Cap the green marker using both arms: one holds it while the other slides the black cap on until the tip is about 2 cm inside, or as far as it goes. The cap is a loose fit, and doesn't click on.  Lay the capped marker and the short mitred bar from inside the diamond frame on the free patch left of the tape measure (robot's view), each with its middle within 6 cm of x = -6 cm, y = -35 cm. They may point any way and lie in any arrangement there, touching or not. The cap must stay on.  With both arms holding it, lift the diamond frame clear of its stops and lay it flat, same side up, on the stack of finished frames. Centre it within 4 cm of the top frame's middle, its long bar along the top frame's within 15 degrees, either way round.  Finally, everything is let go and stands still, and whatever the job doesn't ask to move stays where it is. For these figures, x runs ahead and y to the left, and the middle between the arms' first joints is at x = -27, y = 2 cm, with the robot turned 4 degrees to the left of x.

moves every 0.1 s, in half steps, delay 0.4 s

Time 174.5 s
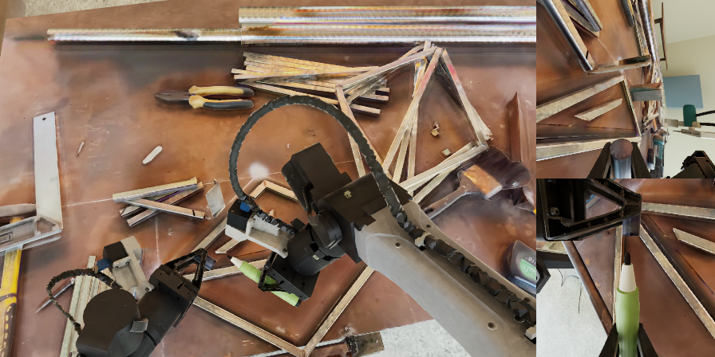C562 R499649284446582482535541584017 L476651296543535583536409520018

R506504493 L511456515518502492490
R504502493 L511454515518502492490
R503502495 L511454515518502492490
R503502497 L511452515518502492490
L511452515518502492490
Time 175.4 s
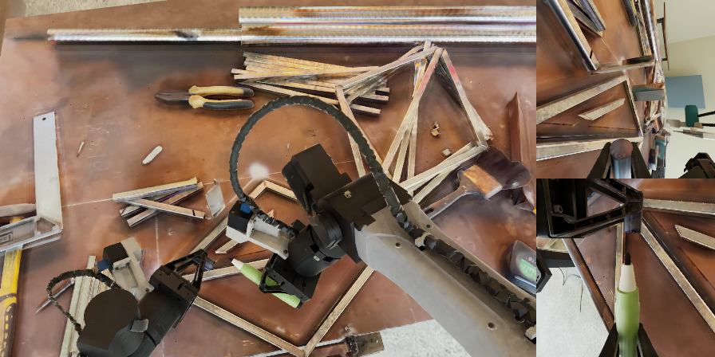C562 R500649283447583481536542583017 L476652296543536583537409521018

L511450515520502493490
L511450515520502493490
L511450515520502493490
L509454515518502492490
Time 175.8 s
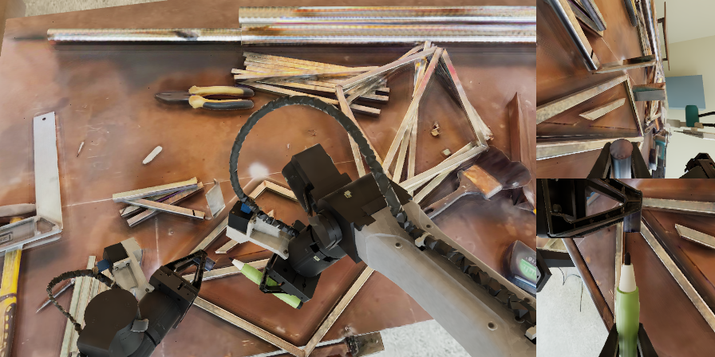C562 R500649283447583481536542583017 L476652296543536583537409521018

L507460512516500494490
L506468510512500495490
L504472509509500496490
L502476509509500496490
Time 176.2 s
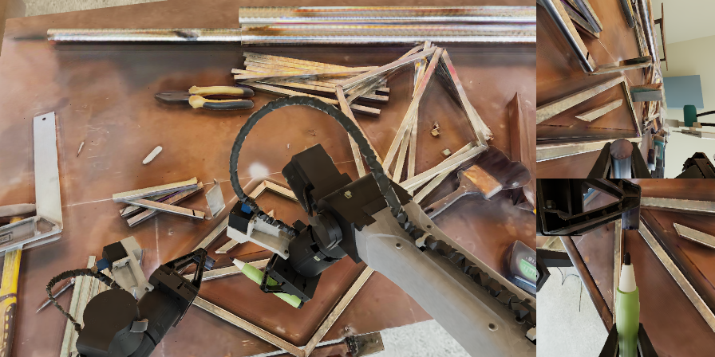C562 R500649284448583482537541583017 L476651296543534583536409519018

L504476509509500496490
L508462510514500493490
L511450513518500492490
L513440516521500489490
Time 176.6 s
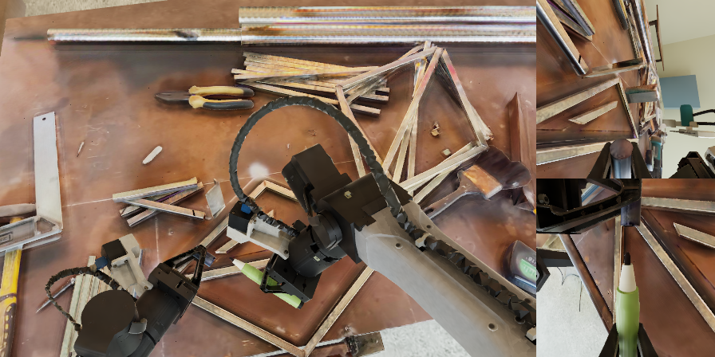C562 R500649283448583482537541583017 L476649297543532584536408516018

L517432516525502490490
L519430515526500488490
L519430515528500488490
L520442509521500491490
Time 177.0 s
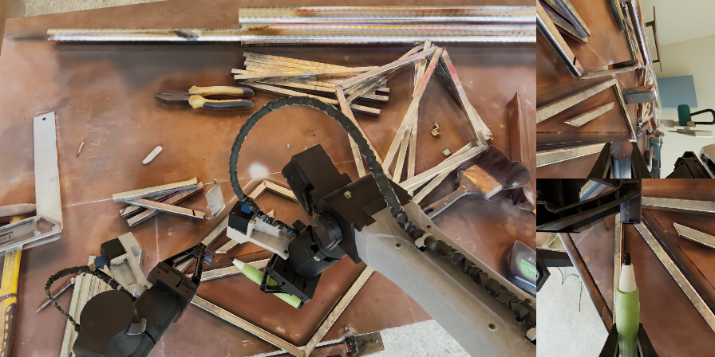C562 R500649283448583482537541583017 L476648297544529585535407514018

L519452507516500492490
L520464503512498493490
L518468502512498495490
L514470503512498495490
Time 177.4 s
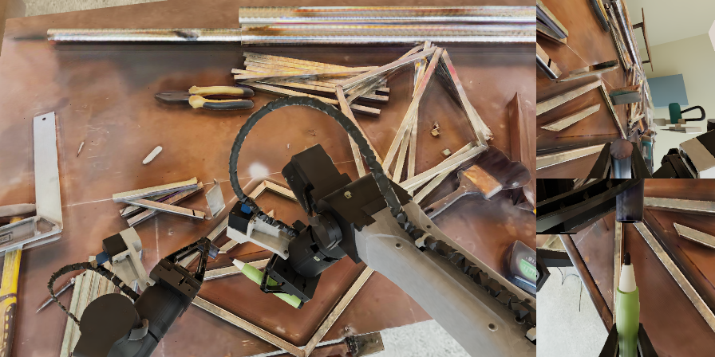C562 R500649283448583482537541583017 L478643298546521586532406507018

L507472504510498494490
L503474505510496494490
L503478505507498496490
L503478503507498496490
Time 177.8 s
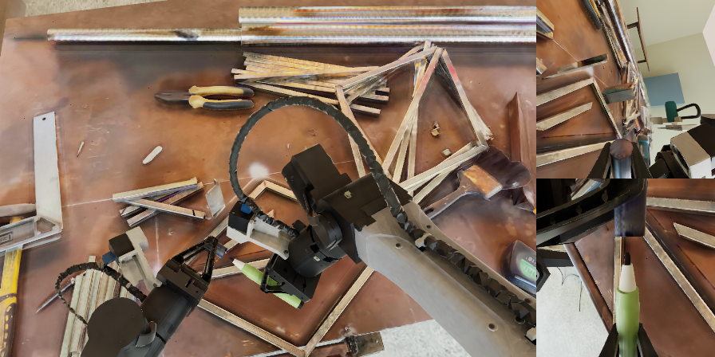C562 R500649283448583482537541583017 L481641298546519587531405504018

L503480503505498495490
L503480503505498495490
L503480503505500495490
L503480503507500496490
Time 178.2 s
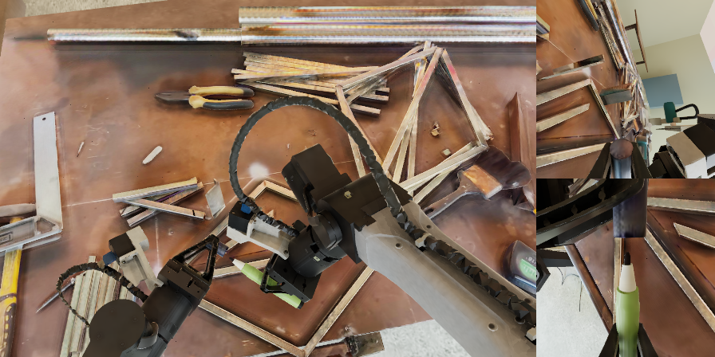C562 R500649283448583482537541583017 L482640298546518587531405503018

L503480503507500496490
L503480503507500496490
L503480503505500495490
L503482503505500495490
L503484503505500497490
L503484503505500497490
L503484503505500497490
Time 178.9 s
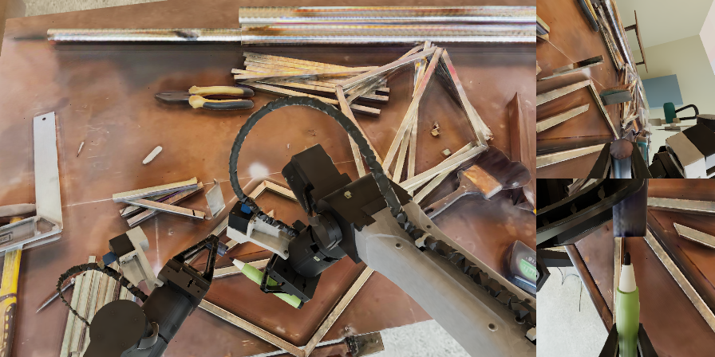C562 R500649283448583482537541583017 L482640298545517587531405503018

L503484503505500497490
L503484503505500497490
L503484503505500497490
L503484503
L501486502
L501486502
L500488502
L500488502
L500488502
L500488502
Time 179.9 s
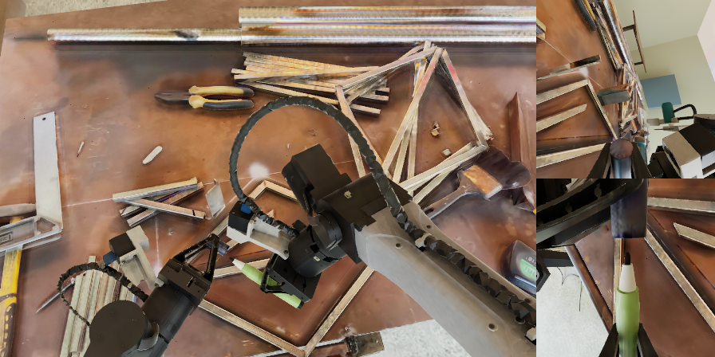C562 R500649283448583482537541583017 L482639298546516587530405502018

L500488502
L500490502
L500490502
L500494502
L500496502
L500496502
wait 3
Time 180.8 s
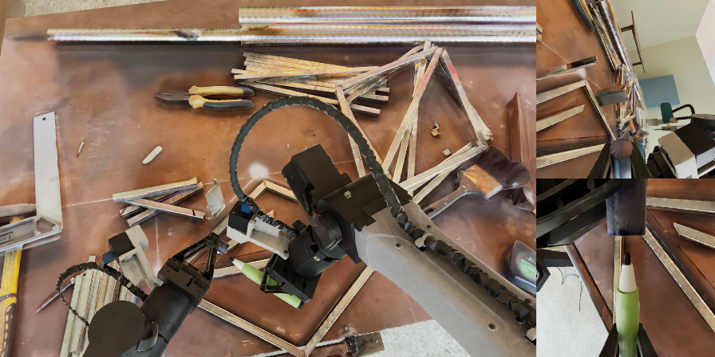C562 R500649283448583482537541583017 L482638298546515588529404501018

L500502500
L500506498
L501512496
L501518494
L500528492
L500538490
L499538489493500502490
L499536489493500502490
L499530489493500502490
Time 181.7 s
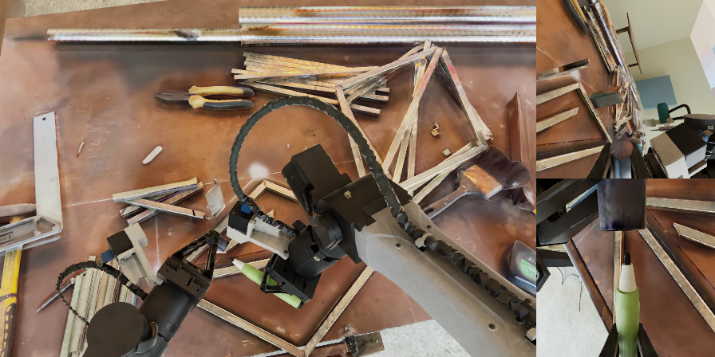C562 R500649283448583482537541583017 L482636299546511588528404498018

L499530489493500502490
L499532489491500502490
L498532491491500502490
L498534491491500504490
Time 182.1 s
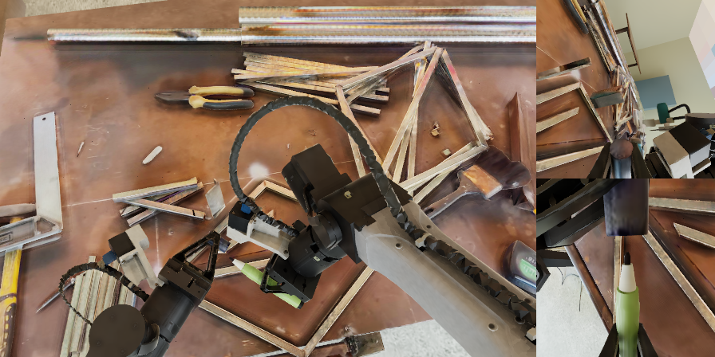C562 R500649283448583482537541583017 L482637298546511588528404497018

L498534491491500504490
L498534491491500504490
L498534491491500504490
L498534491491500504490
L498534491491500504490
L498530491491500502490
L500520494
L501508496
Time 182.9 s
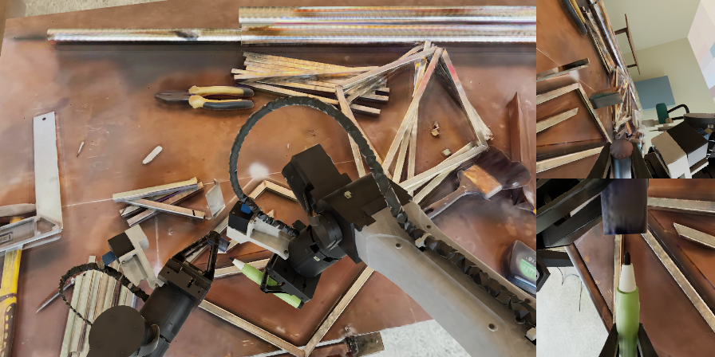C562 R500649283448583482537541583017 L482637298546510588528404497018

hold
hold
hold
hold
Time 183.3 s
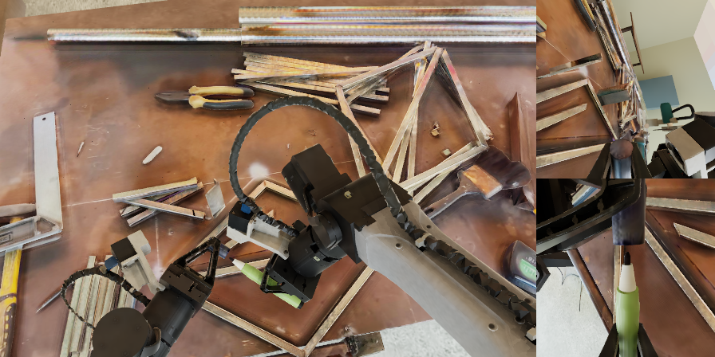C562 R500649283448583482537541583017 L482640297545514588529404500018

L499506498
L499508498
L501508496
L501506496
L505502497
L507500496
L509500496
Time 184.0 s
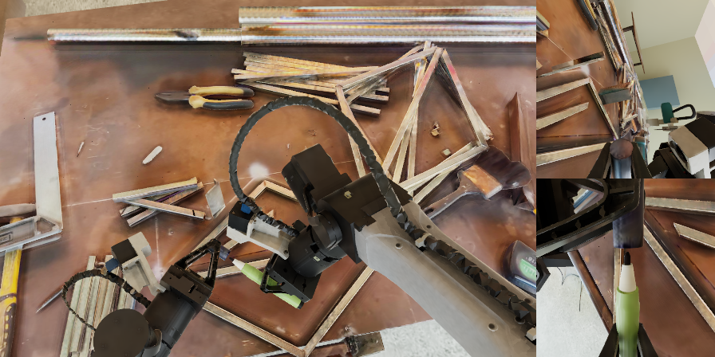C562 R500649283448583482537541583017 L482641297545515588529404501018

L510500494
L512502495
L512502493
L512502493
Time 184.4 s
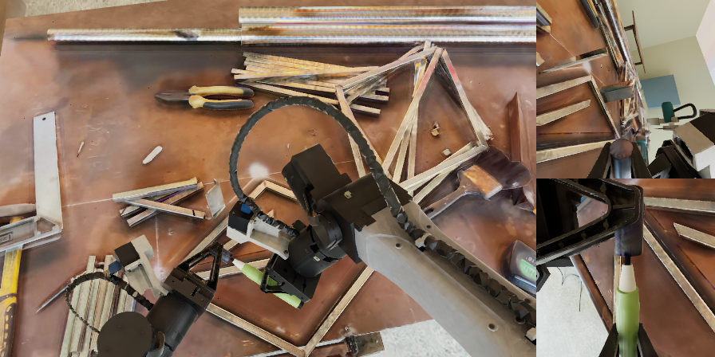C562 R500649283448583482537541583017 L483642296546515588529404501018

L512502493
L507502496
L507502496
L507502496
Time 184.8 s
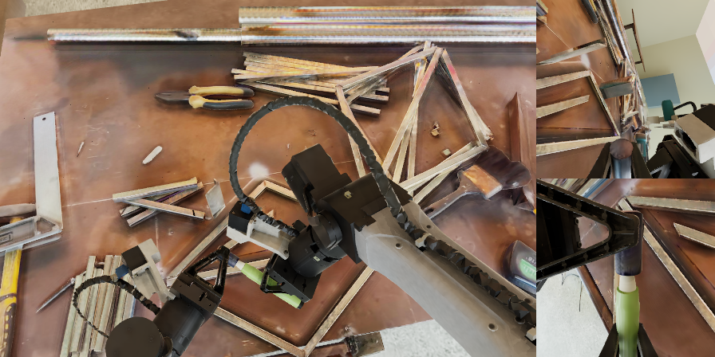C562 R500649283448583482537541583017 L486643294546515587529404501018

L507502496
L504502499
hold
hold
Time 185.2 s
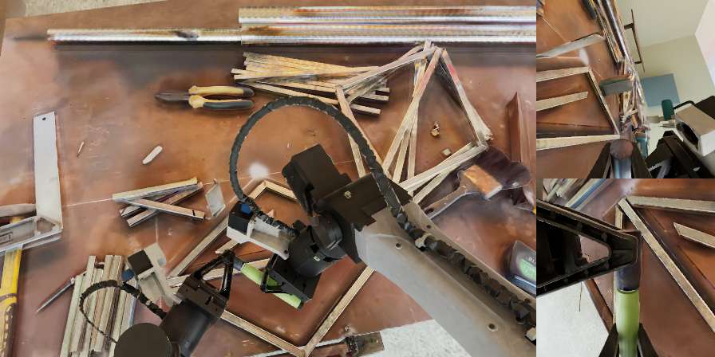C562 R500649283448583482537541583017 L488643293546515588529404501018

hold
L502502499500502500526
L502502499500502500526
L502500499500502500519
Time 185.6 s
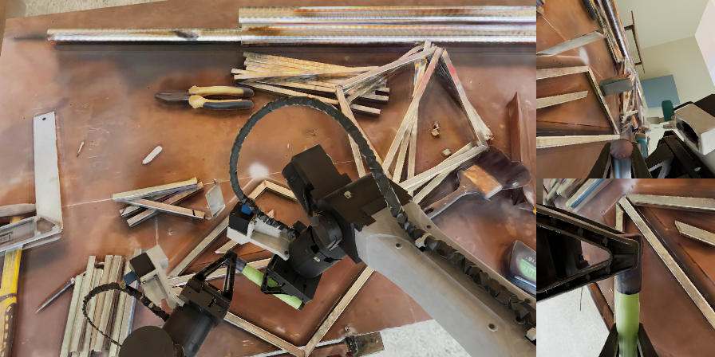C562 R501649283448583481537542583017 L488644293545515588529404501018

hold
hold
hold
L489496477
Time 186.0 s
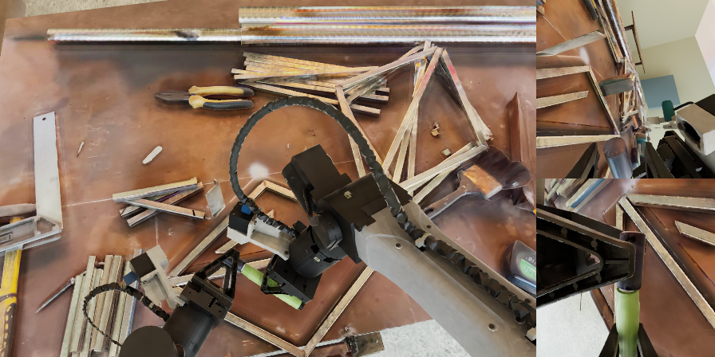C562 R501649283448583481537542583017 L488644293545515588529404501042

L478492455
R529500509504500499490 L471486443
R558502516509498496490 L470476447
R583502521512498495490 L473486450
R568506507508494494490 L482500465
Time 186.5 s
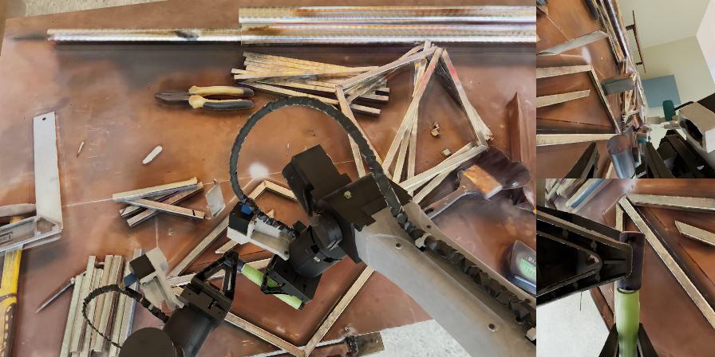C562 R501649283448583481537542583017 L487645291545516588530405502042

R573512498506490491490 L470506478500508510500
R580518495507490489490 L457508489502516517500
R597520498509492488490 L443506490506522524500
R576518492507492489490 L470504486505524522500
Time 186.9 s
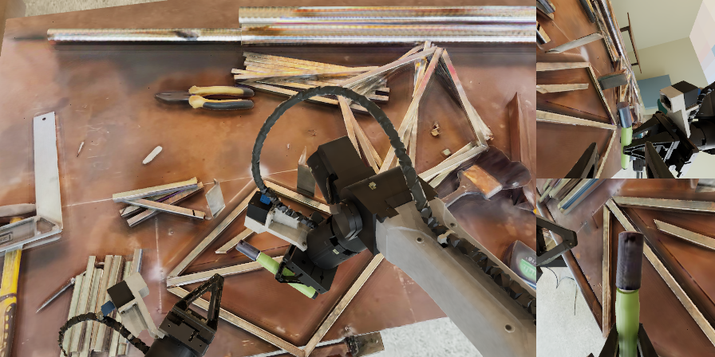C562 R507648288447584488539537584017 L483640282545511588528404498042

R573518487505488489490 L483504479507532522500
R580520487505486489490 L481508477506536524500
R595522491507490489490 L460504480510534527500
R574522485502490490490 L478498480509530521500
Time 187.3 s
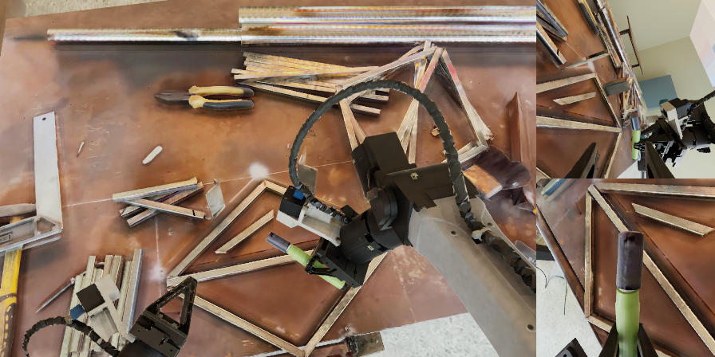C562 R519648291448585493540531586017 L473639282544511589532405496042

R569522480502486490490 L486490480511536521500
R573522481502486492490 L482484483513538522500
R590524485502488492490 L460480486517536525500
R568524482498488493490 L477484486514532520500
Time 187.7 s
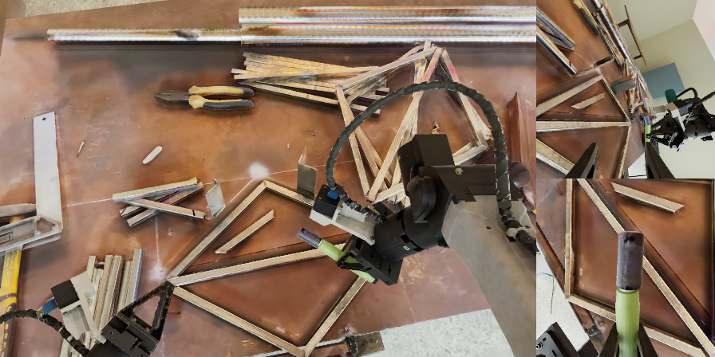C562 R531649293451587499541524588017 L465640281551514585541409491042

R565524481498486493490 L481488479512534519500
R569520486500486492490 L475492477512536519500
R585518490502490492490 L458490479513536522500
R565514489500490494490 L473492483510530517500
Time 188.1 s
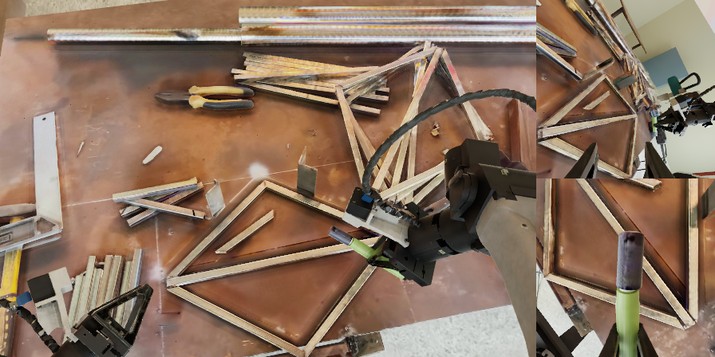C562 R543650294453588504541517590017 L458639280558515580548414482042

R564512491501488494490 L500498477504526507500
R570512493503488495490 L516504475500520500500
R586516495503490495490 L515502481499514498500
R564514491501490496490 L509496488502510499500
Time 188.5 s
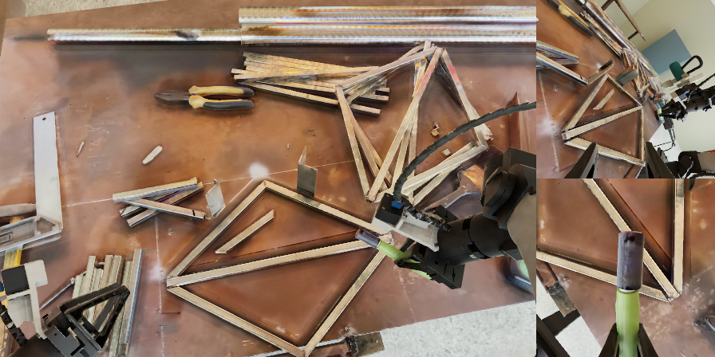C562 R556653295456590508540511591017 L449636280565518574555422470042

R562514493501486496490 L506490493503506497500
R567514494503488495490 L503488495503506497500
R585516499505490495490 L503488495503506497500
R564516493501492496490 L503490495503506497500
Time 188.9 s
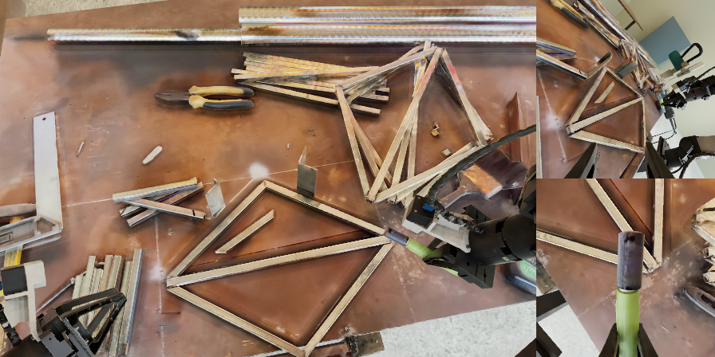C562 R566654296458590512540506592017 L451638277569519570554423467042

R544538497497490495490 L503490495503506497500
R528554497495490497490 L503490495503506497500
R522554495492492498490 L503490495502506499500
R511558490488494491490 L505490495502506499500
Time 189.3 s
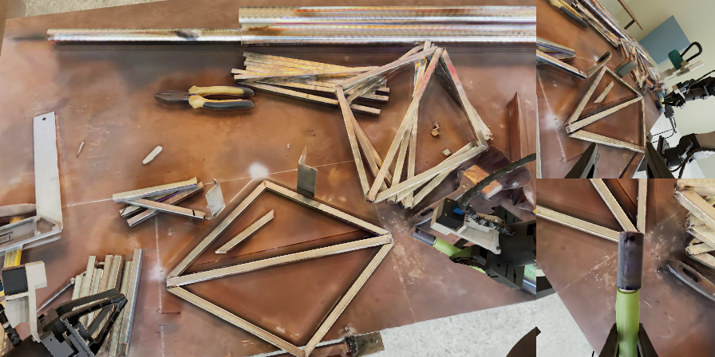C562 R577655297460590516538500592017 L451638277569519570554423467042

R501556486485496484490 L505490495502506499500
R497552481483498485490 L503490497503506497500
R496546484481500479490 L503488497
R500538485482504473490 L503488497
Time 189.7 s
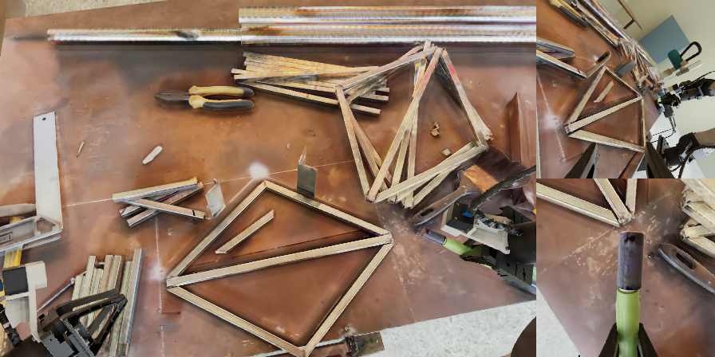C562 R582660300463591517535497594017 L451638277570519569554423467042

R500532484483504475490 L503488497502504499500
R502524482485506478490 L503488497
R506522485485506478490 L503488497
R504520483486506482490 L501488496
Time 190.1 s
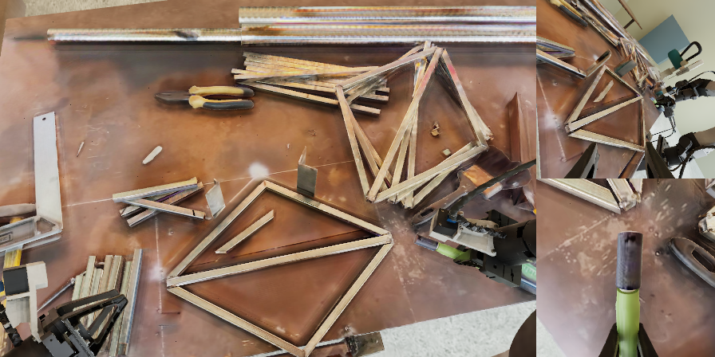C562 R581666300470594512533498595017 L451639277570519569554423467042

R500518482487504484490 L501488496
R500516482487506486490 L501488496
R498516483488504489490 L501488496
R494516484489504493490 L501488496
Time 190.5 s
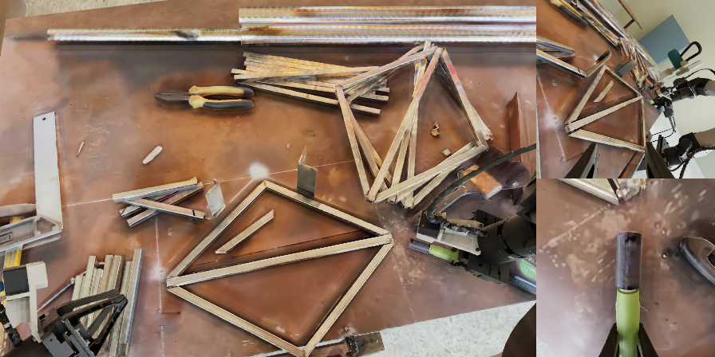C562 R581669300480598509533498594017 L451639277570519569554423467042

R497514481491504496490 L503488497
R499512479490504498490 L503488497502504499500
R501510480492502498490 L503488497
R499508479492502498490 L501488496
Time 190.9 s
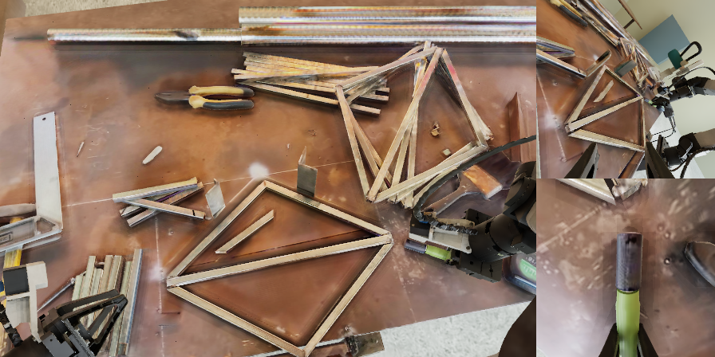C562 R580670300485599507533498594017 L451639277570519569554423467042

R499508479490500498490 L501488496
R499508479490500498490 L501488496
R499508479490500498490 L501488496
R499508479492502498490 L501488496
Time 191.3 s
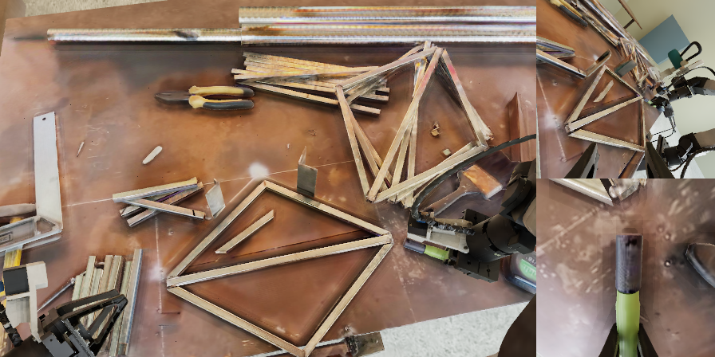C562 R580671301486599507534498594017 L451639277570519569554423467042

R499508479492502498490 L503488497
R499508479492502500490 L503488497502504499500
R499508479490500500490 L503488497
R499508479490500500490 L501488496
R499508479490500500490 L501488496
R497506487490500500518 L501488496
R494506492490500500518 L501488496
R494506492492502500522 L503488497
R496504493492502500509 L503488497
R500506490492502500505 L503488497
R500504490492502500500 L501488496
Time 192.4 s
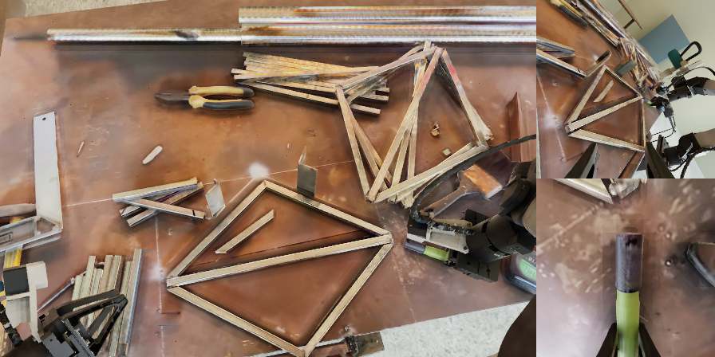C562 R580671301487599507534498594026 L451639277570519569554423467042

R500504490492502500500 L501488496
R500504490492502500500 L501488496
R500494490492500500500 L503488497502504499500
R500484490492500500500 L503488497504504499500
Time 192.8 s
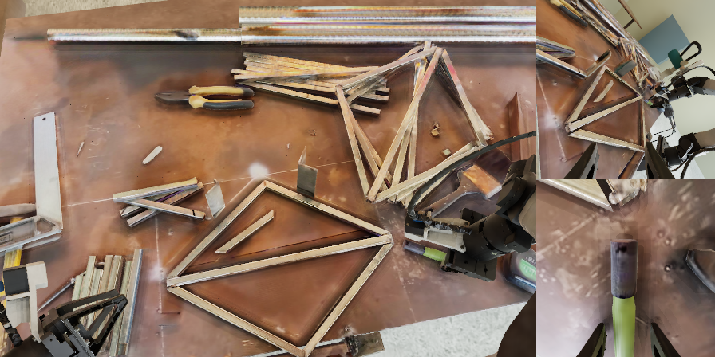C562 R579671301487599507534498594041 L451639277570519569554423467042

R500462490492500500500 L503486497504506499500
R499444489492500500500 L503486497504504499500
R499422487494500499500 L503486497504504499500
R496408483494500500500 L502486499504504499500
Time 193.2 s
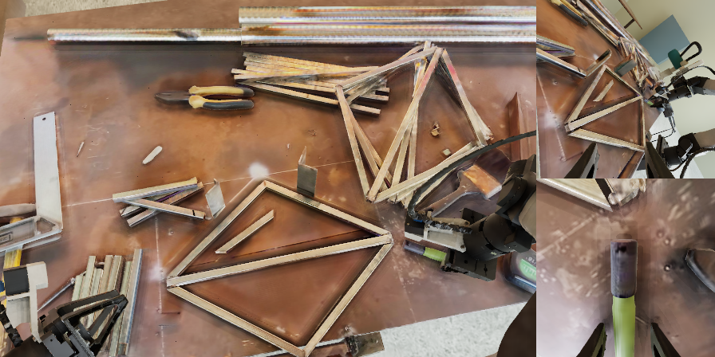C562 R579670301486599506534499594041 L451639277570519569554422467042

R466430481489490501500 L503486497504504499500
R433458481487480503500 L502486499504504499500
R410484482484474504500 L502488499
R407490483487474503500 L503486497504504499500
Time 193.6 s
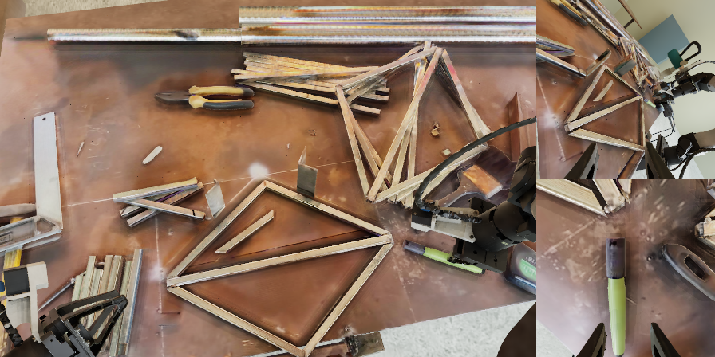C562 R580662303487599508534497594041 L451639277570519569554422467042

R413490486489476501500 L502488499
R414490489491476502500 L502486499
R416492489489476501500 L502486499
R418492492492476500500 L500486498
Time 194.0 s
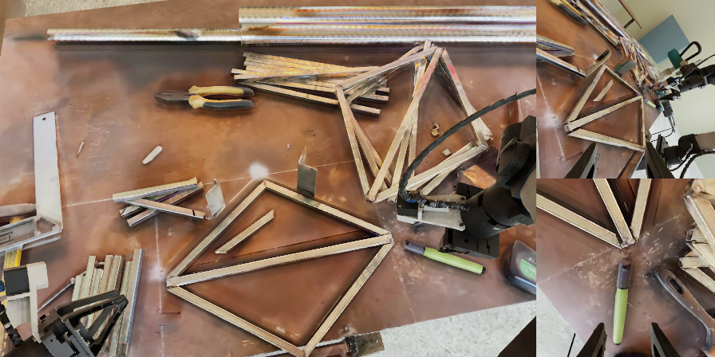C562 R568654304486599505520498598041 L451639277570519569554422467042

R419488496494476500500 L500486498
R419486502494476500500 L502488499
R419488504494476500500 L502486499504504499500
R419492504492476500500 L502486499504504499500
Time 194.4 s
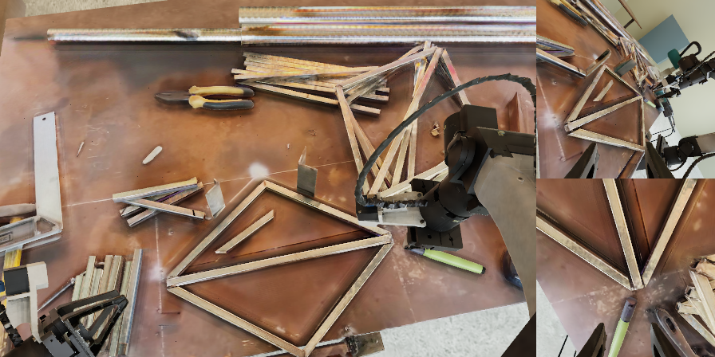C562 R553653305485599501503500600041 L451639277570519569554422467042

R419502502490476500500 L500486498
R419506502490476500500 L502486499
R421508503492476500500 L502486499
R420512505492476500500 L502486499
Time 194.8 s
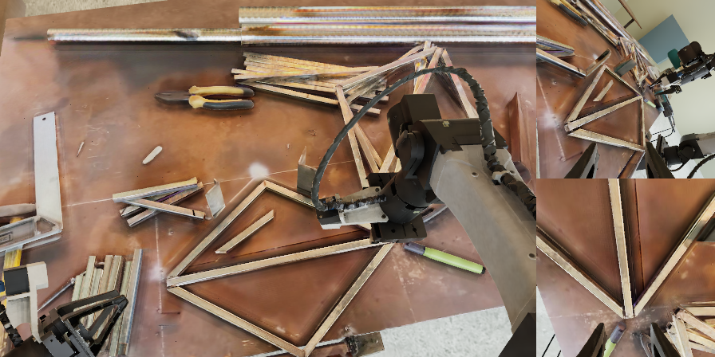C562 R538650307485599500486498599041 L451639277570519569554422467042

R418516506492474500500 L500488498
R417518510494474500500 L502486499
R415520510494474500495 L502486499
R415522512496474501495 L502486499
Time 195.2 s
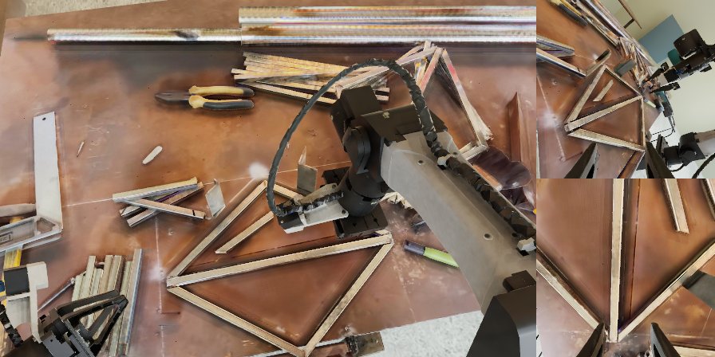C562 R526650308485599497472499596041 L451639277570519569554422467042

R416522514496474501500 L500486498
R425526512496474501500 L500486498
R435528511496474501500 L502486499
R447528507496476501500 L503486497504504499500
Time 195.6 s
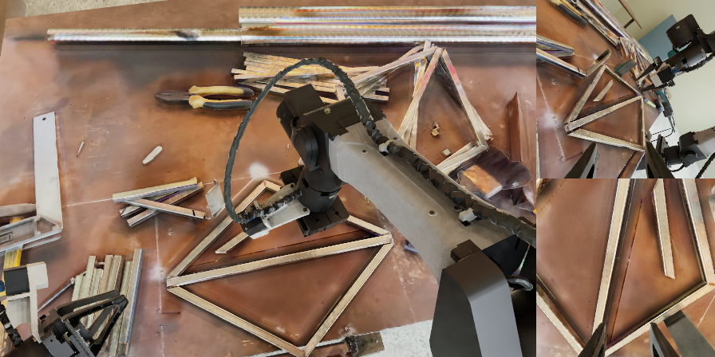C562 R512652309487599493457500590039 L451639277570519569554422467042

R455526505496478501500 L503486497504504499500
R472518503496486501500 L502488499
R479520501496492501500 L503486497504504499500
R485524500 L502486499
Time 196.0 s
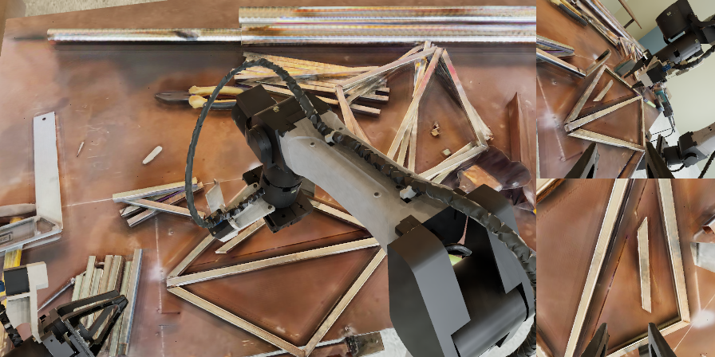C562 R500655311488599491445501584037 L451639277570519569554422467042

R484528500 L502488499
R482530500 L502486499
R482528500 L500486498
R484528498 L500488498
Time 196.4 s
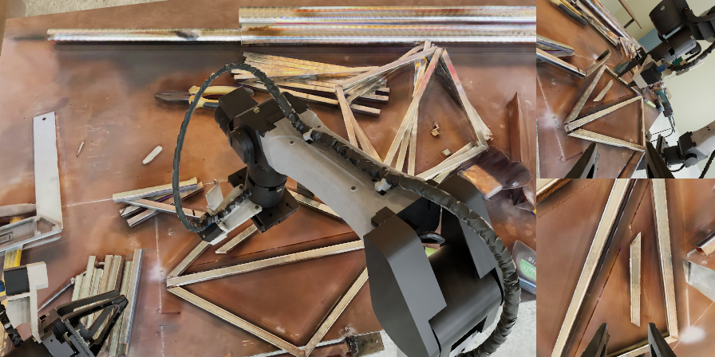C562 R496657312488599490440500580037 L451639277570519569554422467042

R484528498 L502488499
R488524499 L503486497
R492522498 L502486499
R494518499 L502486499
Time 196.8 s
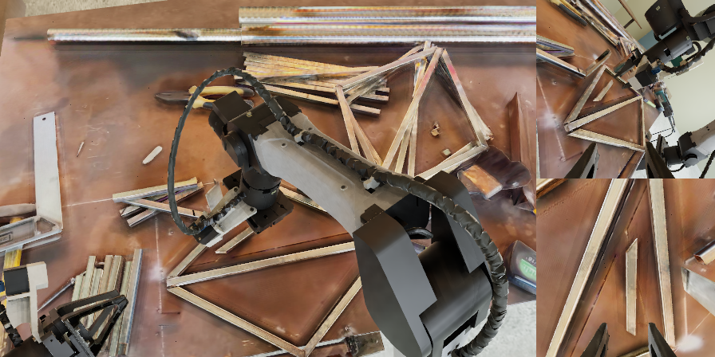C562 R494659312488599490439500579037 L451639277570519569554422467042

R497516497 L503488497
R497516497 L500486498
R497516497 L500488498
R497516497 L503488497
